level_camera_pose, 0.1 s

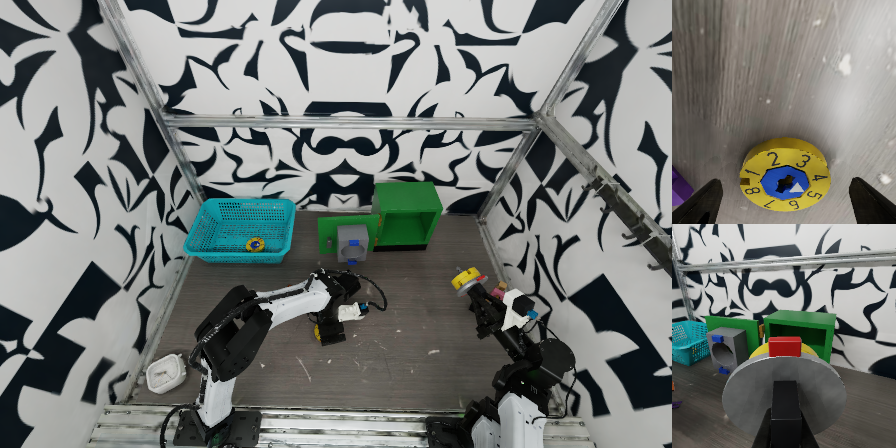R 346 620 312, -41 -5 91, 91 0 42, 14. L -12 840 311, 1 100 0, 25 0 -97, 89. Camera 873, 1 76 65, 100 -1 0
R587655328459495591591500542014 L497710328501600500525500403089

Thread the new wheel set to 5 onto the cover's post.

R587655328458495591591501542000 L496713327500600499524499403089
